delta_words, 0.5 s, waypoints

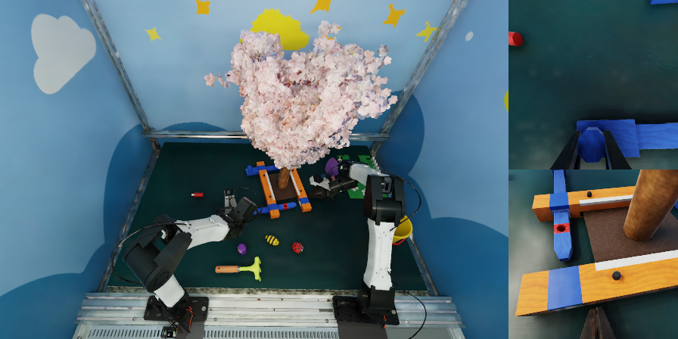R 257 848 558, -83 56 -2, -2 0 100, 0. L -85 826 455, -15 71 68, 98 0 21, 20. Camera 870, 1 77 64, 100 -1 0

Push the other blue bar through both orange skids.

R right 0 tipaway 0 L right 25 away 4 tipaway 0 close 20
